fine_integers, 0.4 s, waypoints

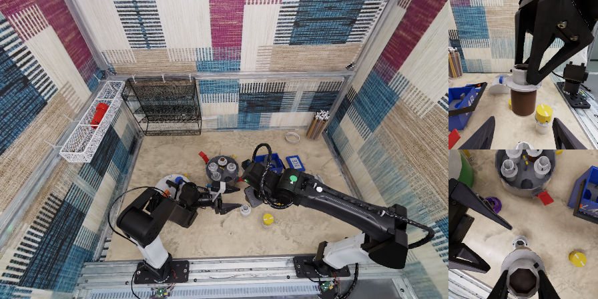R 216 -44 217, 43 23 -87, 47 -88 0, 30. L 221 9 170, 1 -100 5, -100 -1 0, 63. Camera -113 60 882, 63 -1 -78, -3 -100 -1
21559,-4442,21666,-28437,-7049,-7378,3036,22069,894,16984,11786,-11673,12349,6340

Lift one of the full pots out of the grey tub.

21547,-4442,21667,-28453,-7045,-7351,1507,22158,-3858,17592,11653,-11697,12335,6429
